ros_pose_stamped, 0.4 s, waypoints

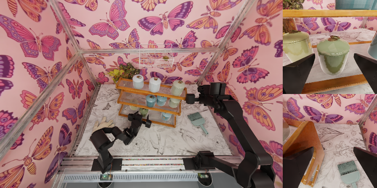R 353 -296 279, 76 3 -65, 4 -100 -1, 86. L 328 61 81, 90 -37 -22, -38 -92 0, 86. Camera -48 69 800, 63 0 -77, -1 -100 -1
right_pose: {position: {x: 0.3528, y: -0.2956, z: 0.2789}, orientation: {x: -0.909, y: -0.015, z: -0.416, w: 0.012}}
right_gripper: {position: 0.0860}
left_pose: {position: {x: 0.3283, y: 0.0609, z: 0.0806}, orientation: {x: 0.767, y: -0.153, z: 0.611, w: 0.120}}
left_gripper: {position: 0.0857}

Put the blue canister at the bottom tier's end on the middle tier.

right_pose: {position: {x: 0.3528, y: -0.2957, z: 0.2789}, orientation: {x: -0.909, y: -0.015, z: -0.417, w: 0.011}}
left_pose: {position: {x: 0.2579, y: 0.0787, z: 0.1306}, orientation: {x: 0.757, y: -0.197, z: 0.603, w: 0.154}}
left_gripper: {position: 0.0860}
